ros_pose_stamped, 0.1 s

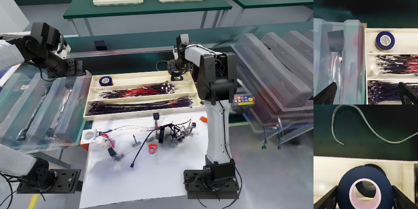R 574 -224 91, 51 9 -86, 15 -99 -1, 80. L 405 273 211, 52 5 -85, 10 -99 0, 94. Camera -72 -104 626, 59 0 -81, 0 -100 0
right_pose: {position: {x: 0.5735, y: -0.2235, z: 0.0907}, orientation: {x: -0.962, y: -0.070, z: -0.264, w: 0.026}}
right_gripper: {position: 0.0805}
left_pose: {position: {x: 0.4045, y: 0.2726, z: 0.2112}, orientation: {x: -0.962, y: -0.049, z: -0.270, w: 0.012}}
left_gripper: {position: 0.0940}

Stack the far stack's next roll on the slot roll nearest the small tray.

right_pose: {position: {x: 0.5764, y: -0.2311, z: 0.0962}, orientation: {x: -0.959, y: -0.055, z: -0.277, w: 0.016}}
right_gripper: {position: 0.0687}
left_pose: {position: {x: 0.4045, y: 0.2726, z: 0.2112}, orientation: {x: -0.962, y: -0.049, z: -0.269, w: 0.013}}
left_gripper: {position: 0.0946}
